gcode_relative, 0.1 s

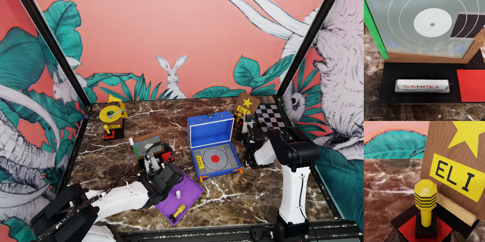R 500 -272 54, 98 0 -21, 0 -100 0, 41. L 277 161 76, 79 20 -58, 29 -95 7, 86. Camera -86 54 827, 63 -3 -78, -6 -100 -1

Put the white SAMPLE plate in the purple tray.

T1 G91 G1 X0.0 Y0.0 Z0.0 A0.0 B0.0 C0.0 S42.2
T2 G91 G1 X4.2 Y0.0 Z-0.6 A0.6 B-0.1 C0.1 S86.1
